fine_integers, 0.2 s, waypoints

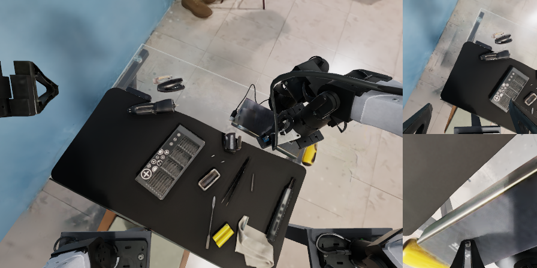R 295 -168 37, 1 0 -100, 93 38 1, 5. L 279 348 317, 48 -2 -87, -2 -100 1, 92. Camera 118 85 587, 32 -2 -95, -1 -100 2
29526,-16757,3727,17530,26012,88,522,27934,34815,31661,30291,-207,7823,9180

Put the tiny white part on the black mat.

29153,-16392,6371,17456,26026,55,0,27939,34813,31671,30287,-207,7831,9180
